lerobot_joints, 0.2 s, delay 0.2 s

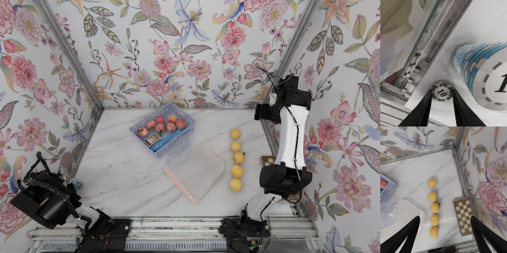R joints -15 101 123 -85 -1 -2, 372 -403 317, 46 -10 -88, -23 -97 0, 92. L joints 61 84 39 -38 3 26, 125 511 14, 12 8 -99, 57 -82 0, 38. Camera -139 -56 880, 64 -1 -77, 0 -100 0
{"right_j1.pos": -14.8, "right_j2.pos": 100.5, "right_j3.pos": 123.3, "right_j4.pos": -84.6, "right_j5.pos": -0.7, "right_j6.pos": -1.9, "right_grip.pos": 98, "left_j1.pos": 61.1, "left_j2.pos": 84.1, "left_j3.pos": 39.4, "left_j4.pos": -38.4, "left_j5.pos": 3.2, "left_j6.pos": 26.1, "left_grip.pos": 41}

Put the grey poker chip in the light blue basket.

{"right_j1.pos": -14.8, "right_j2.pos": 100.5, "right_j3.pos": 123.3, "right_j4.pos": -84.6, "right_j5.pos": -0.7, "right_j6.pos": -1.9, "right_grip.pos": 99, "left_j1.pos": 60.7, "left_j2.pos": 78.2, "left_j3.pos": 46.7, "left_j4.pos": -52.5, "left_j5.pos": 3.1, "left_j6.pos": 25.7, "left_grip.pos": 31}
